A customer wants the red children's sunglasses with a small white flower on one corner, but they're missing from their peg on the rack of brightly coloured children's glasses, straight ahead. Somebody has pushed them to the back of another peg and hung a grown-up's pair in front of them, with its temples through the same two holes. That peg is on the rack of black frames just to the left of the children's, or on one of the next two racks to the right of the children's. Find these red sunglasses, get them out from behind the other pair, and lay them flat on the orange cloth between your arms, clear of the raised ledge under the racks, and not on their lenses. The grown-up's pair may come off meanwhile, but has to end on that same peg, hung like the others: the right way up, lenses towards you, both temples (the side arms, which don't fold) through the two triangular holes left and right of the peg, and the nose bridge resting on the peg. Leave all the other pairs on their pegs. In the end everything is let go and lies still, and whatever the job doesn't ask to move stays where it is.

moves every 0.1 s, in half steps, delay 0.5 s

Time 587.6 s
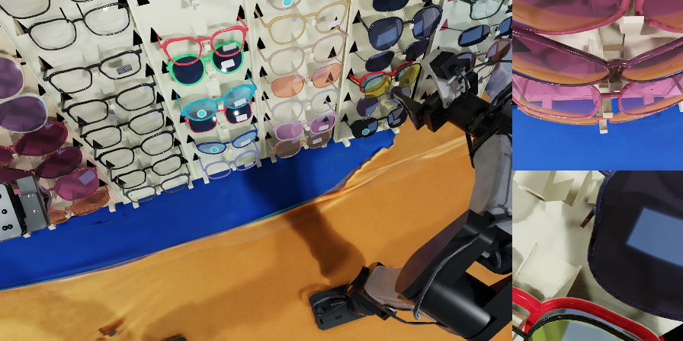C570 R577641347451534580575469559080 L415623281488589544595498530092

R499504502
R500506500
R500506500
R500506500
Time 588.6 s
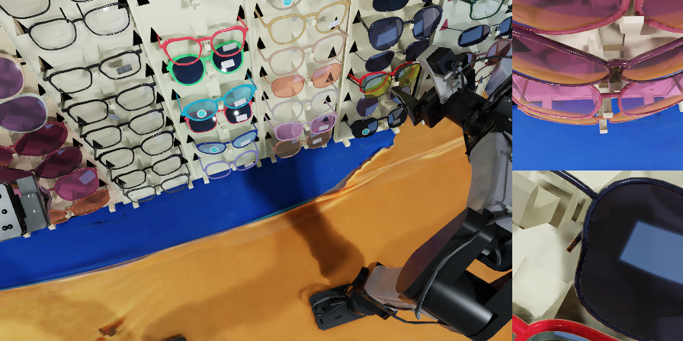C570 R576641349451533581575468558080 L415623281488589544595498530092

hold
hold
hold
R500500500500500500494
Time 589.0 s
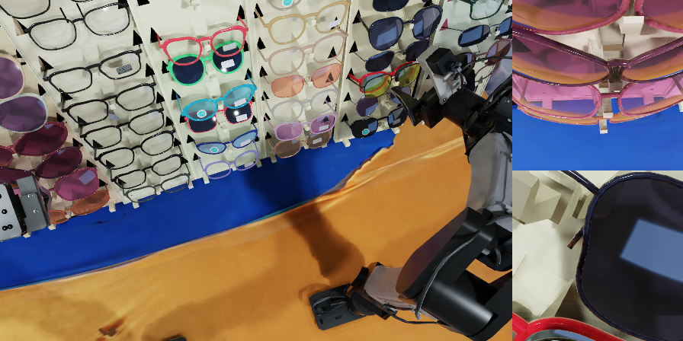C570 R576641349452533581575468558080 L415623281488589544595498530092

R500500500500500500494
R500500500500500500489
R500500500500500500489
R500500500500500500489
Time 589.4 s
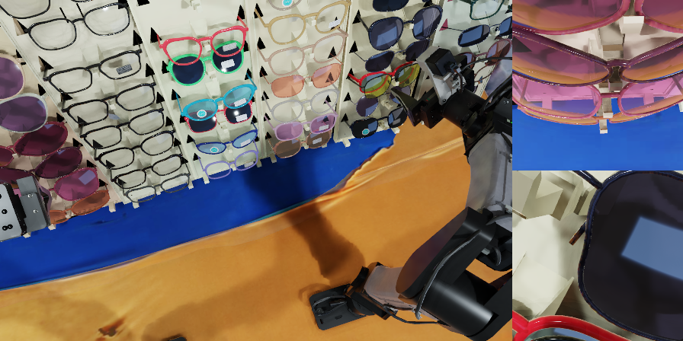C570 R577641349452533581575468558080 L415623281488589544595498530092

R500500500500500500489
R500500500500500500489
R500500500500500500489
R500500500500500500494
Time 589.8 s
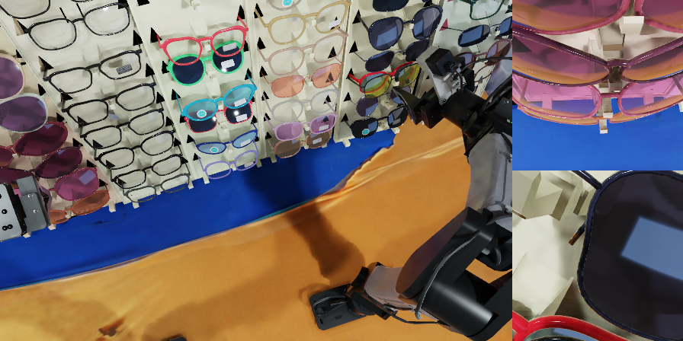C570 R577641349452533581575467558066 L415623281488589544595498530092

R500500500500500500494
R500500500500500500494
R500500500500500500504
hold
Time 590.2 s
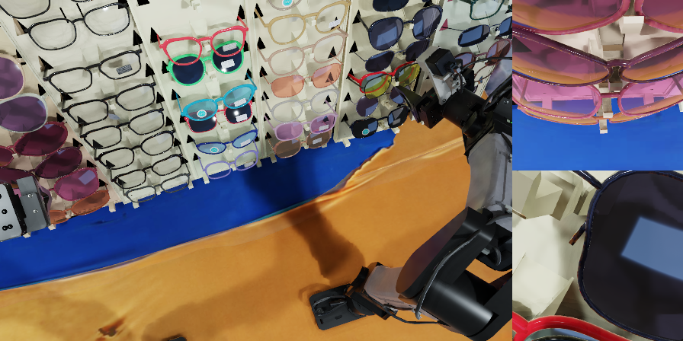C570 R577641349452533581575467558061 L415623281488589544595498530092

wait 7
R501492498503502499500
R503484499505504497500
R503480497508508496500
R504474495508512494500
R502470492509516492500
R501466492511516493500
R499466491511512493500
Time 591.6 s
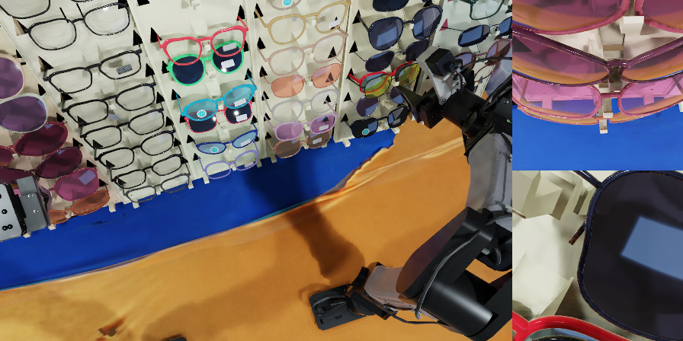C570 R577641349452533581575468558061 L415623281488589544595498530092

R498466493510508495500
R501474496508506496500
R504482499505504497500
R503484499505502497500
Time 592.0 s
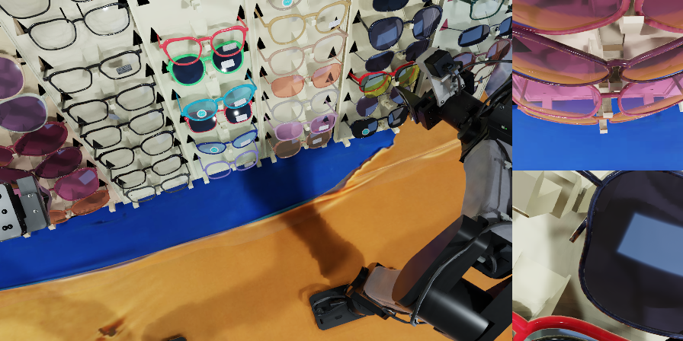C570 R576641348457533584578466553061 L415623281488589544595498530092

R503482499505502497500
R503482499506500495500
R503482499506500495500
R503482499506500495500
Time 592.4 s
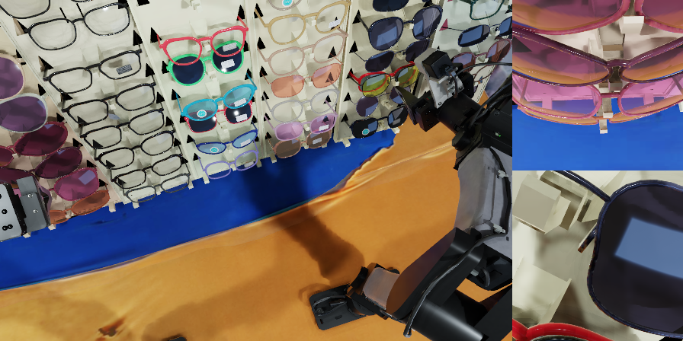C570 R576640348460532586579466550061 L415623281488589544595498530092

R503482499506500495500
R501482498506500495500
R501482498506500495500
R501482498506500495500
R501482498505500497500
R501482498505500497500
R502484501505500497500
R502484501
R502484501
R502484501
R502484501
R502484501
R500484500
R502486501
R502486501
R502488501
R500490500
R502490501
R502490501
R502492501
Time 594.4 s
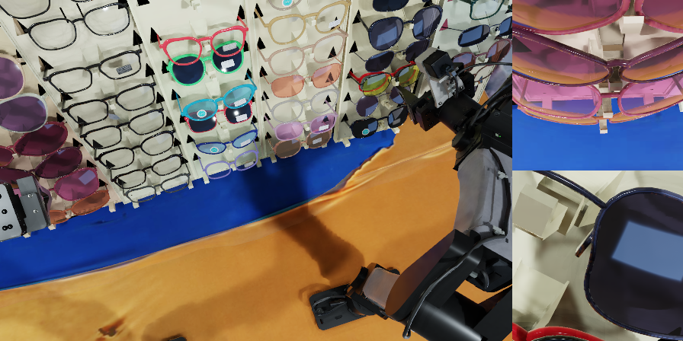C570 R576639348460532586579465550061 L415623281488589544595498530092

R500490500
R499484497505500497500
R497478495506500495500
R499478497506500495500
R497482497
R498490499
R499498502500500500500
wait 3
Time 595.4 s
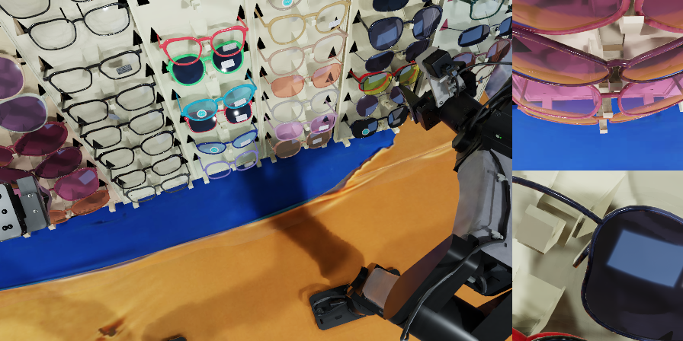C570 R576638347461531587579463549061 L415623281488589544595498530092

hold
R499494497502498501500
R498490493
R497486489503496499500
R496484486
R495482482503494499500
R496480480502494501500
R497480476502494501500
R497480476501494503500
R498478474503494503500
R498480474501492503500
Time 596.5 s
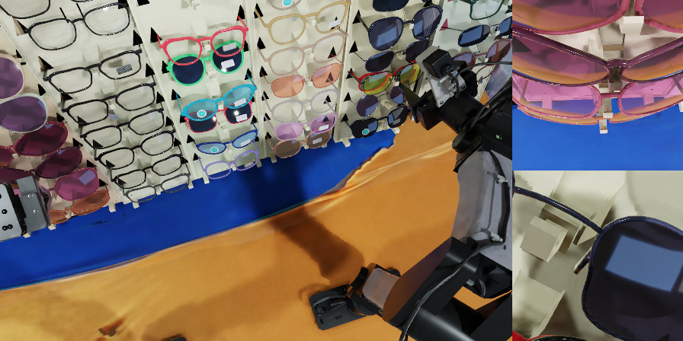C570 R576637347461530587579462549061 L415623281488589544595498530092

R496486473501492504500
R495488477499492504500
R493488475501494504500
R494488473501494504500
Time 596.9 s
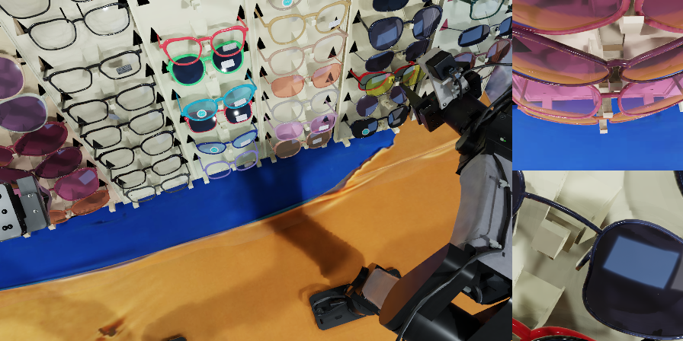C570 R577635345462530587578460548061 L415623281488589544595498530092

R495488469500494506500
R494488473500494506500
R494492471502494507500
R493492468501494509500
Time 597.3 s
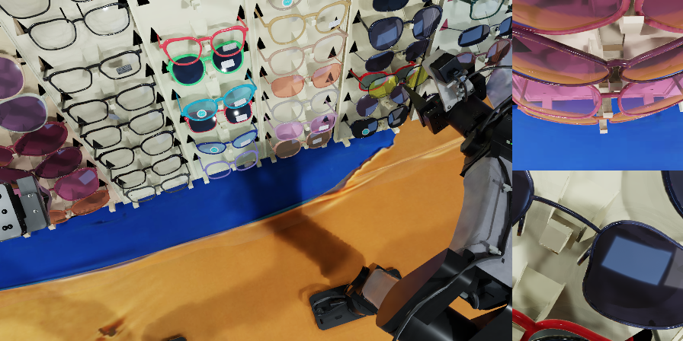C570 R577634343461530587578459548061 L415623281488589544595498530092

R494494467501492509500
R491496470501492509500
R490494472504492508500
R489492474505492506500
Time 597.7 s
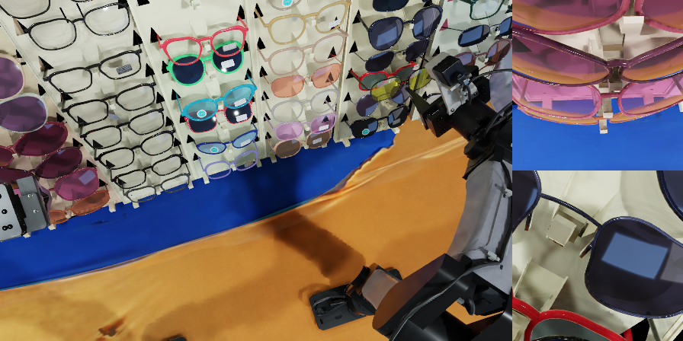C570 R578633341462530587578459548061 L415623281488589544595498530092

R492490472506492506500
R492488472506492506500
R491488474508492507500
R492488472510492507500
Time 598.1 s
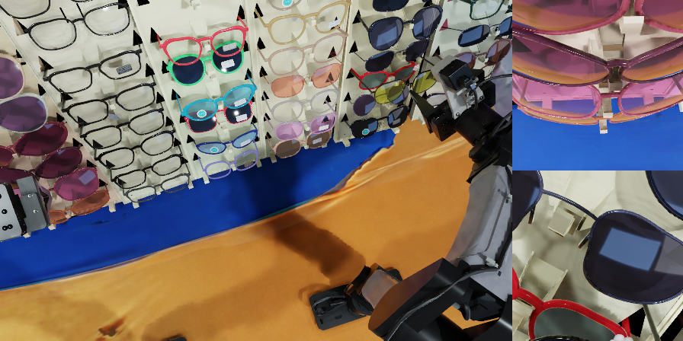C570 R579632339462529588578460547061 L415623281488589544595498530092

R492488472512492508500
R493488470514492509500
R494488471513492511500
R494488471513492511500
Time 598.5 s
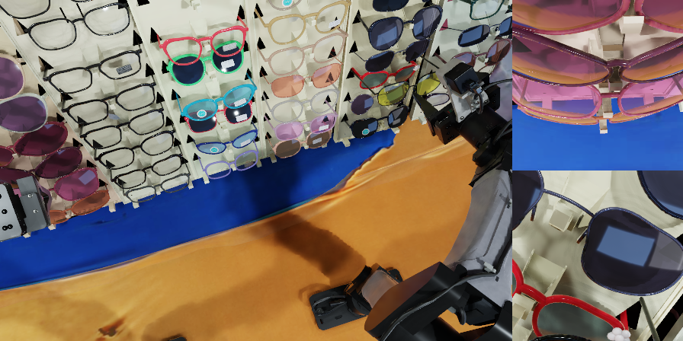C570 R580631337462527588579460546061 L415623281488589544595498530092

R493488477512492510500
R493490477512492510500
R495492477512494510500
R495492475513494511500
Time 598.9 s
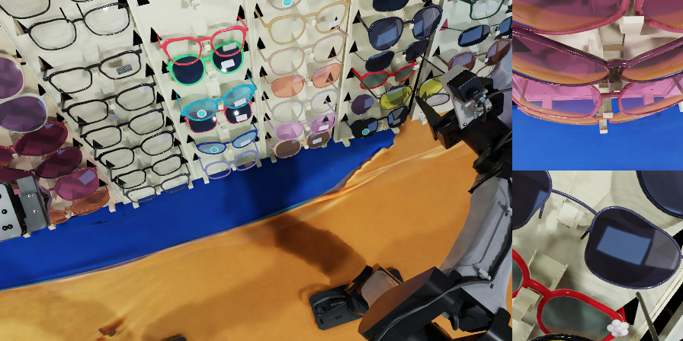C570 R581630335462523589579458545061 L415623281488589544595498530092

R496492473512494510500
R498494474510494509500
R497500476508496509500
R495502475503496509500
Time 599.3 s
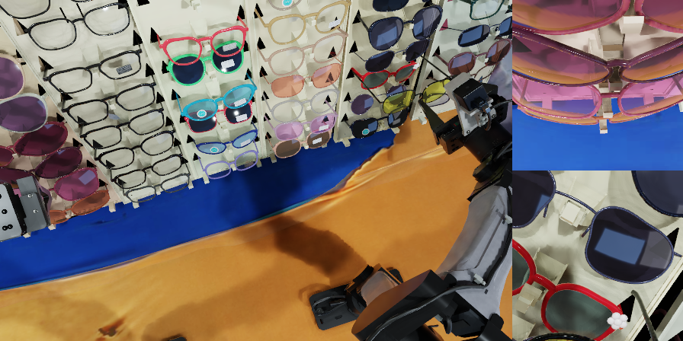C570 R581630332461519590580457543061 L415623281488589544595498530092

R493502475499498508500
R493502475497500510500
R491504476495500509500
R489504476493500508500
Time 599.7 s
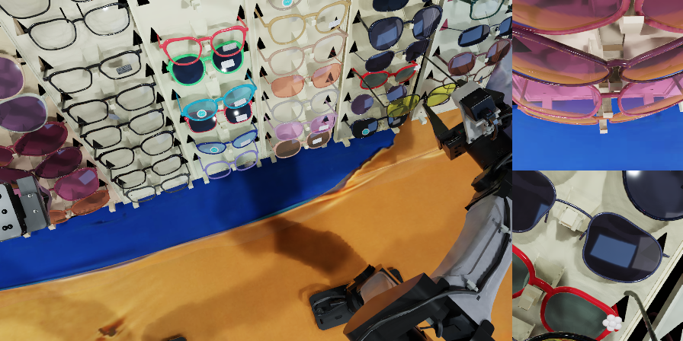C570 R582628329461513591581457540061 L415623281488589544595498530092

R489508476491500510500
R491508481491498510500
R493502481491500508500
R493496481494500506500
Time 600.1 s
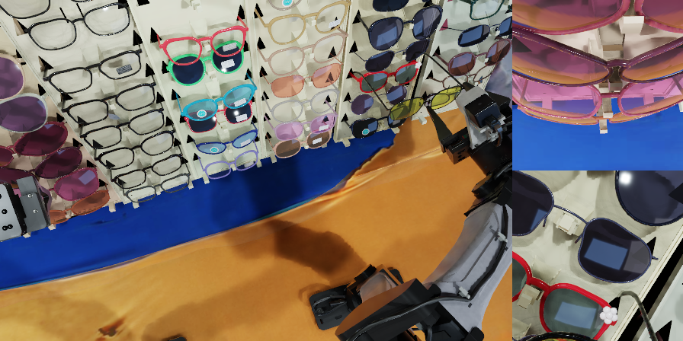C570 R583626327463512592581455538061 L415623281488589544595498530092

R494494479494500506500
R493496481494500505500
R495496482494500505500
R494496479492502506500
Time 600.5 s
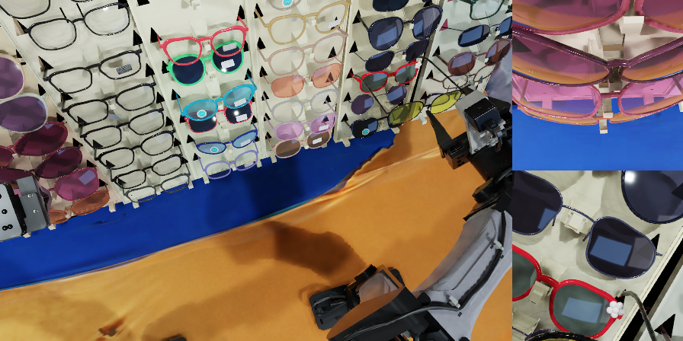C570 R582626325464514592582457538061 L415623281488589544595498530092

R495494477492502506500
R494496479494502505500
R493498481492502504500
R493500481492502506500
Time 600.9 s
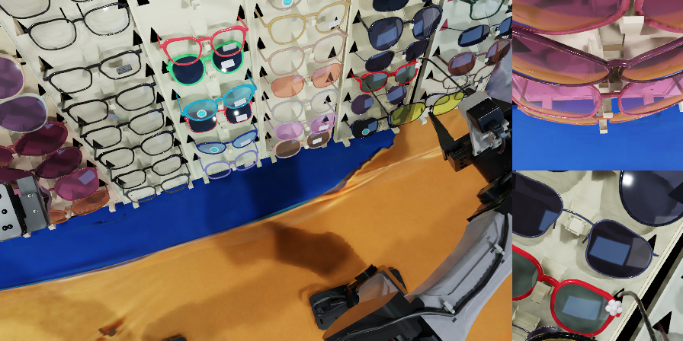C570 R582624323465515593582456538061 L415623281488589544595498530092

R496498480492502506500
R497500482492504506500
R496500480492504506500
R496500480490504505500
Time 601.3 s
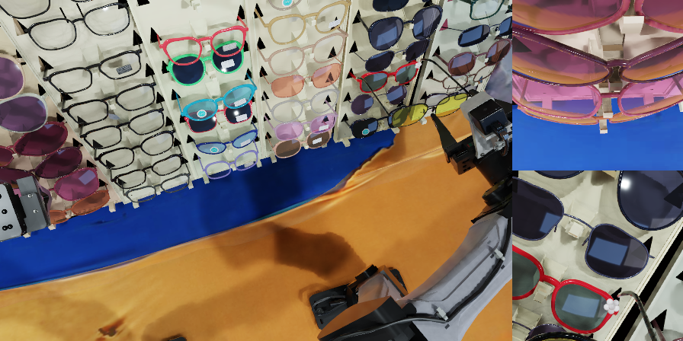C570 R581622321467516593582456537061 L415623281488589544595498530092

R496498478490504505500
R497500482490504505500
R495504482490504505500
R496504480490504505500
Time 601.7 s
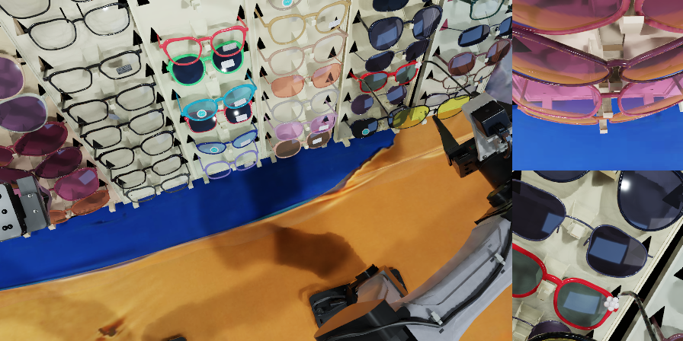C570 R581621319468517593582456537061 L415623281488589544595498530092

R496500478490506505500
R498500480490504505500
R496500480490504505500
R496502480489504507500
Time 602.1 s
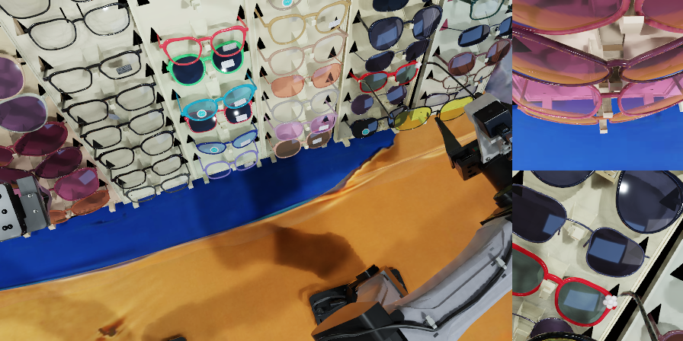C570 R581619317469519593582455536061 L415623281488589544595498530092

R496502480489506507500
R495506482489504507500
R495504482489504507500
R496502480489504507500
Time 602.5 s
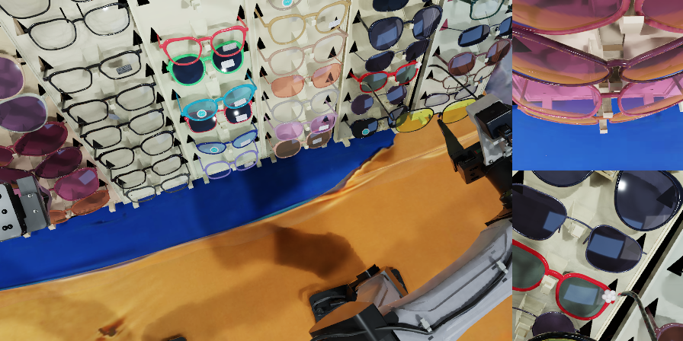C570 R581616315471521593582454535061 L415623281488589544595498530092

R495500477489506507500
R495504482489504507500
R493506481489504509500
R493504481491504510500
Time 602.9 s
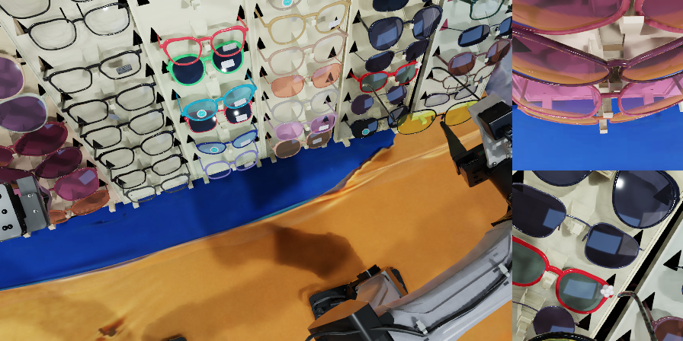C570 R581615313473523593582454535061 L415623281488589544595498530092

R496502480491504508500
R495502482491504508500
R493500481491504508500
R493502481491504510500
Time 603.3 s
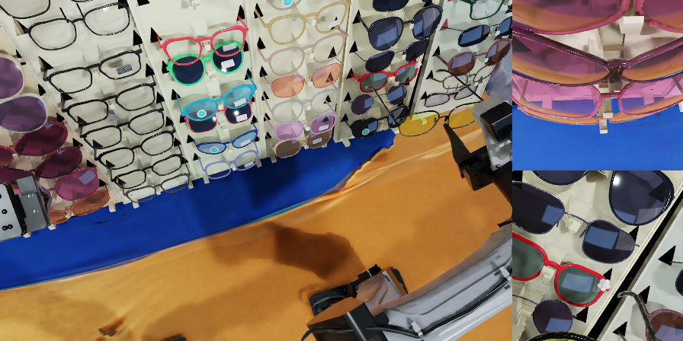C570 R581613312476526593582454534061 L415623281488589544595498530092

R495502482489504509500
R494504486491502510500
R498506487491502510500
R501508490493504510500
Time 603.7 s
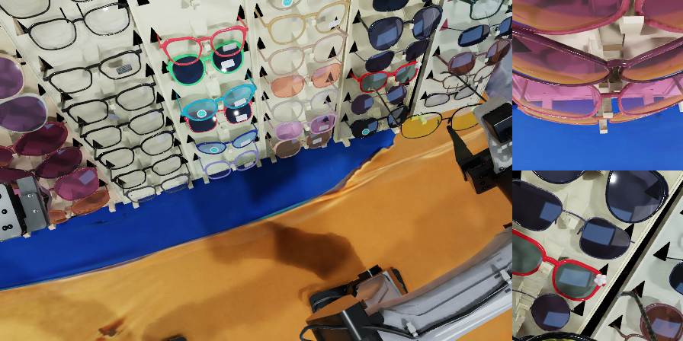C570 R581611310478527594582453533061 L415623281488589544595498530092

R502510492492504512500
R500510494494502513500
R498510493494502513500
R498510493494502513500
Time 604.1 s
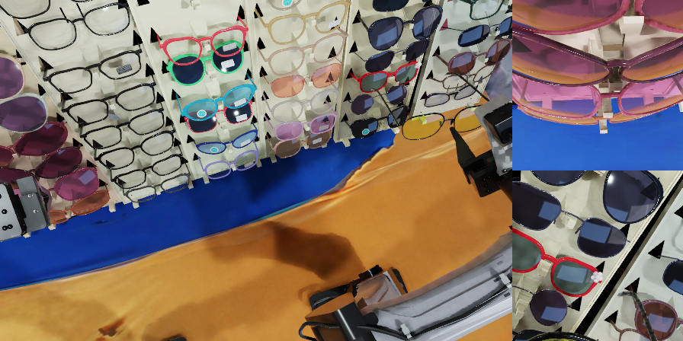C570 R580609308480529594581451532061 L415623281488589544595498530092

R497510495494500511500
R499510496494500511500
R499510496494500511500
R499512496494500513500
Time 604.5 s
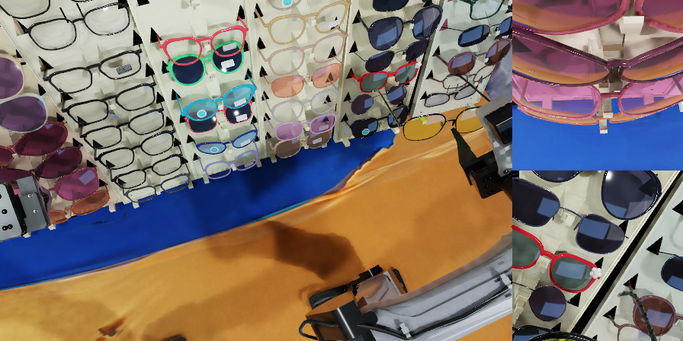C570 R581609307481529594581451532061 L415623281488589544595498530092

R499512496494502513500
R499512496494502513500
R499512496494502513500
R499512496494502513500
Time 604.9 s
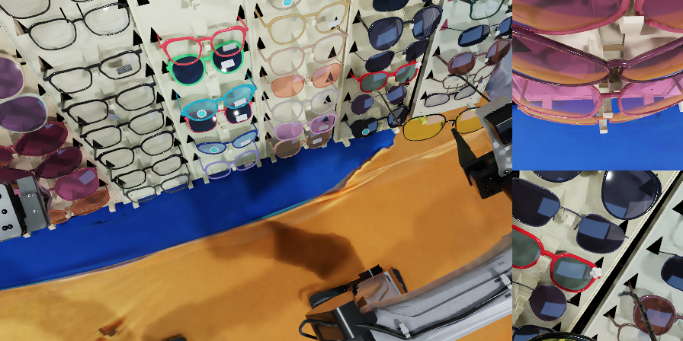C570 R581609307481529594581451532061 L415623281488589544595498530092

R497512495496500513500
R497512495496500513500
R497512495496500513500
R497512495496500513500
R497510495496500513500
R497510497496500513500
R496508499496500511500
R496508499497500510500
R496506499497500510500
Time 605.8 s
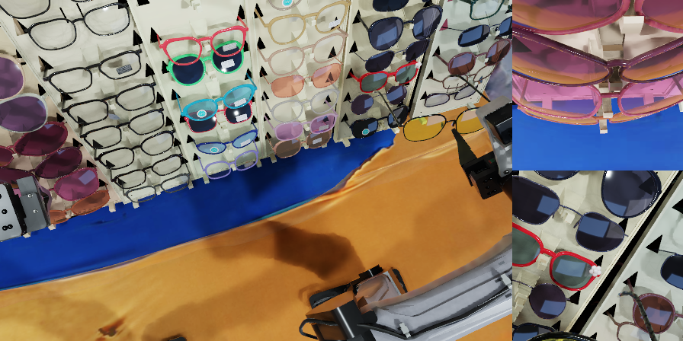C570 R581609307482530594581451532061 L415623281488589544595498530092

R496508499496500511500
R496508499496500511500
R496508499496500511500
R496508499496500511500
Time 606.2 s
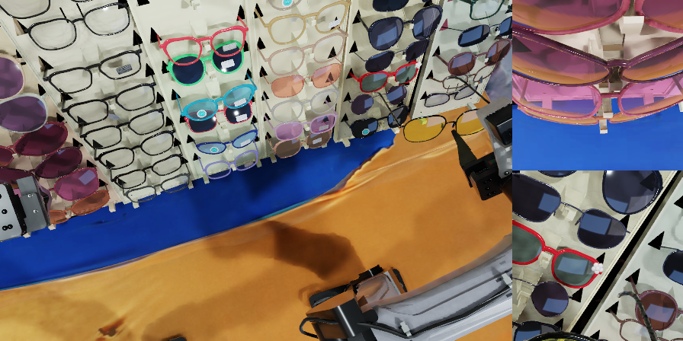C570 R581609307481530593582452532061 L415623281488589544595498530092

R496508499496500511500 L509496505506504502488
R496508499496500511500 L516494509511510506488
R496506499497500510500 L538488514518520508493
R498506499497500510500 L560480517527528513500
R498504499498500506500 L576472520535536515500
L580470519541540517500
L577470522541540517500
L578470527541540517500
L579468529541540517500
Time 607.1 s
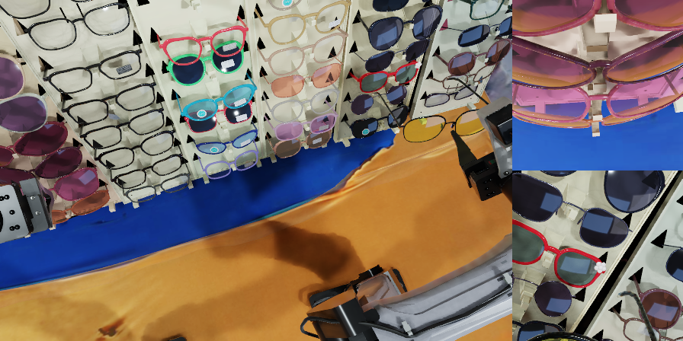C570 R581610307481531593583454532061 L419624282490587548597499523081

L577468529541538517500
L573466527543536518500
L571464527545534518500
L571462527545534518500
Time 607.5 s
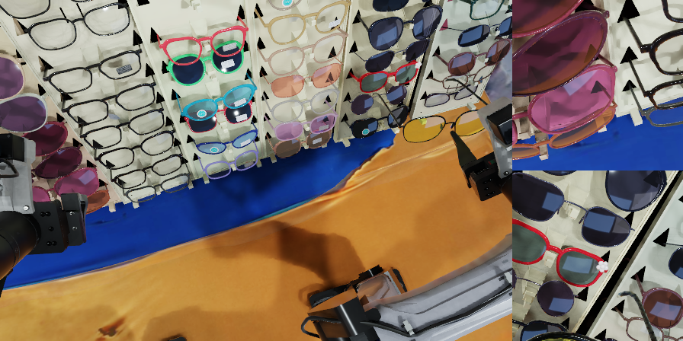C570 R581610307481531593583455532061 L433622283496578563600503502081

L571460527547534517500
L571458527547534517500
L572456525548534515500
L574452525548534515500
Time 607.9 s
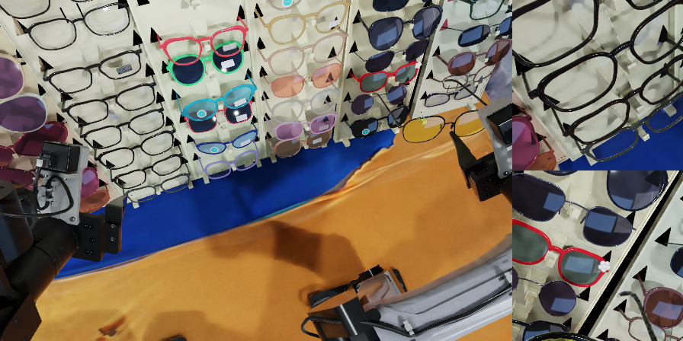C570 R581610307480531593584456532061 L448621285508567573597510480081

L574452523548534513500
L577452522550534514500
L577452520551536512500
L580448519551536512500
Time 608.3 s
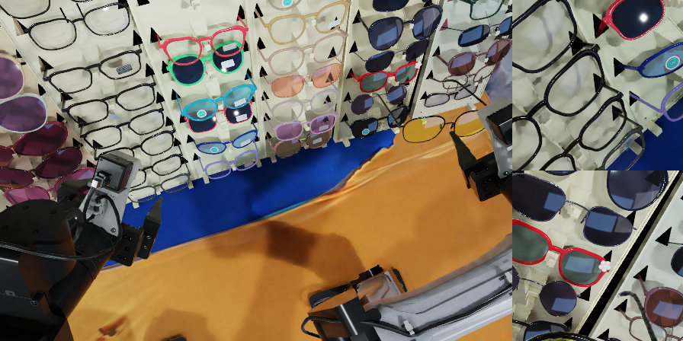C570 R581610307480531593584456532061 L461620286521556580590521461081

L581446517551536510500
L586448514549538509500
L587456517547540511500
L591462516545542510500
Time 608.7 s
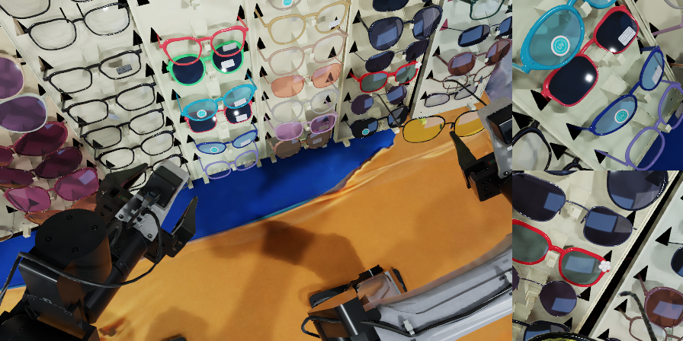C570 R581610307480531593584456532061 L475619288536545582578534447081

L595462511545544510500
L598462508546546508500
L597460504548546509500
L596462503546548508500
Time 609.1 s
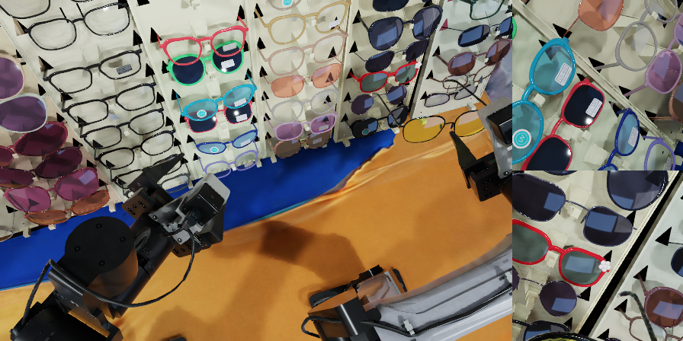C570 R581610307480531593584456532061 L486615290548533581564549442081

L596462501546548508500
L595462499546548508500
L597456497546548508500
L596444495548548507500
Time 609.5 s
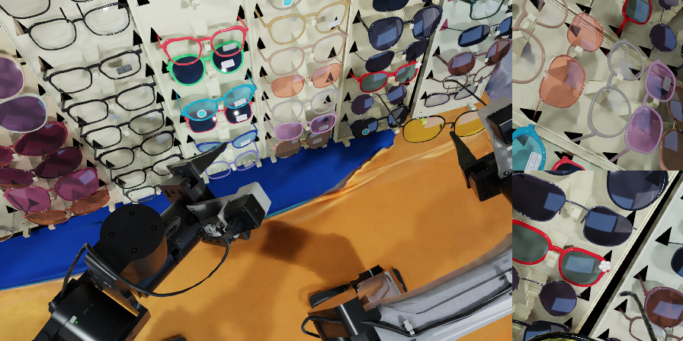C570 R581610307480531593584456532061 L500614293563525574547563438081

L594434494549548503500
L592438495547548502500
L591446497545546504500
L585452502537538501500
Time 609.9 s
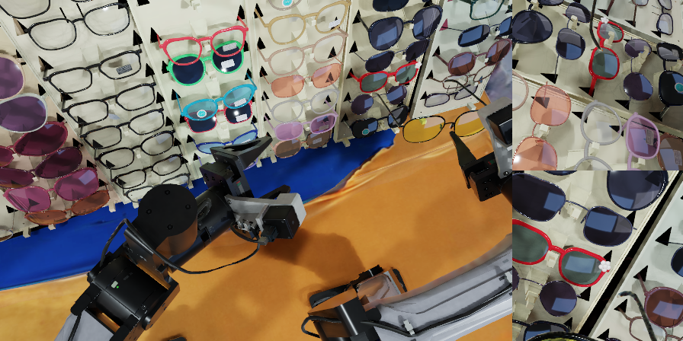C570 R581610307480531593584456532061 L513617294576522561528574439081

L577458503532528500500
L558464502524520497500
L549466503518512495500
L542470505514508494500
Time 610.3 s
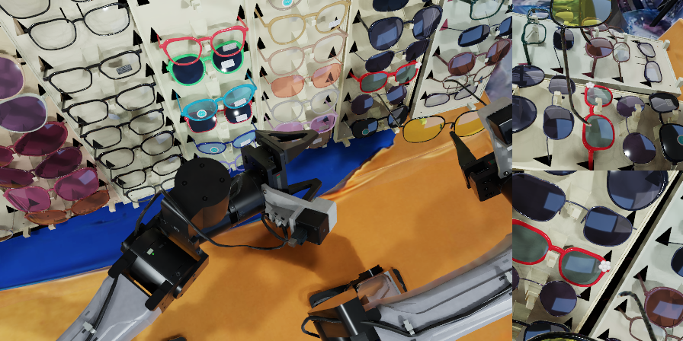C570 R581610307480531593584456532061 L527613296586518547511584447081

L538470506513506493500
L532474510511504493500
L528474511509502492500
L522472509509502492500
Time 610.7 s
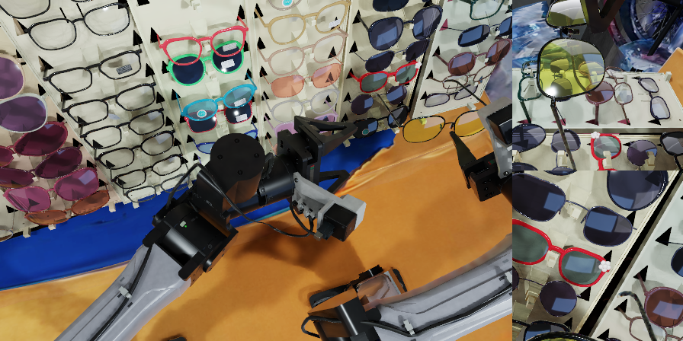C570 R581610307480531593584456532061 L536612298591517539504588453081

L523472507509502492500
L523472507509502492500
L527474507509502492500
L523476505508500494500
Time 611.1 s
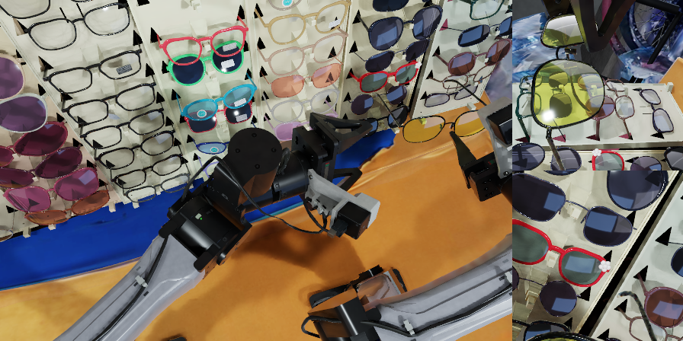C570 R581610307480531593584456532061 L541613299591517537502589454081

L517476505508500494500
L511474506509500492500
L508474507508498494500
L508476507506498494500
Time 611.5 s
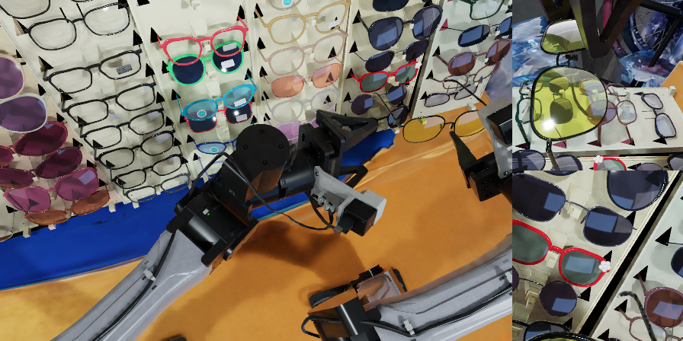C570 R581610307480531593584456532061 L543612299592516536502589455081

L508476507506498494500
L508476507506498494500
L508476507506498494500
L508476507506498494500
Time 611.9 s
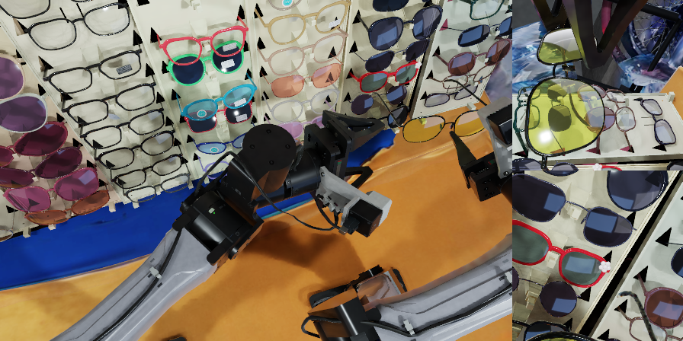C570 R581610307480531593584456532061 L544612299592516535502589455081

L508476507506498494500
L506478506506498494500
L505486506506500495500
L501494503
L501496503
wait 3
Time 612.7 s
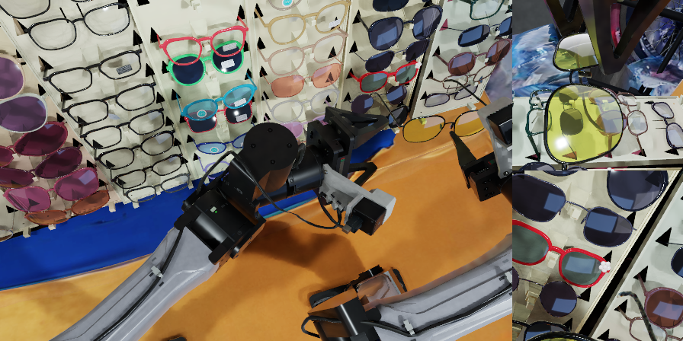C570 R581610307480531593584456532061 L545610299592513536504590457081

L507498504
L514498509499500497500
L529498515
L542500520497502495500
L548500521
L548502521495500496500
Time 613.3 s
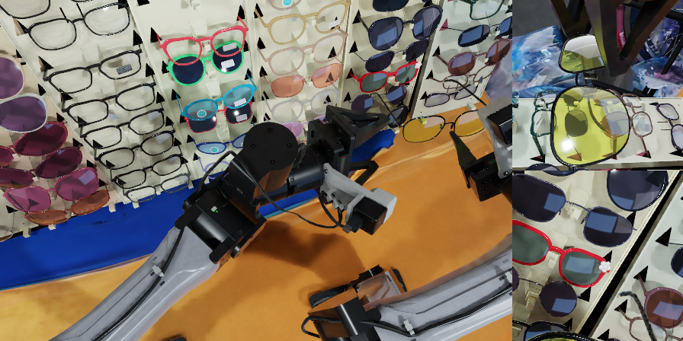C570 R581610307480531593584456532061 L545609300593512536505591458081

L543502518
L539500516
L533504515
L529508513
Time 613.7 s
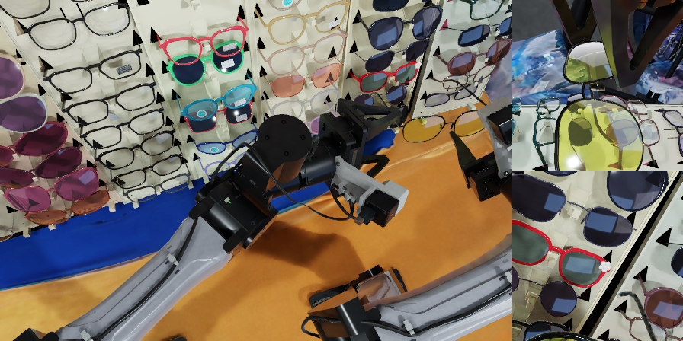C570 R581610307480531593584456532061 L551609303593511535505591458081

L522510511
L518508508
L517508507
L518508508
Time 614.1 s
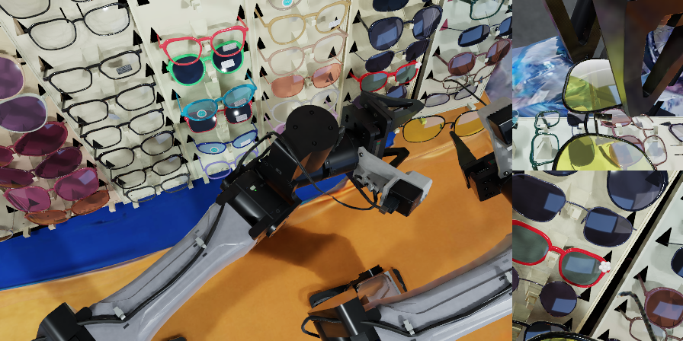C570 R581610307480531593584456532061 L558609305593510534506591458081

L517512507494498500500
L515512507493498502500
L513514506493500502500
L509510505
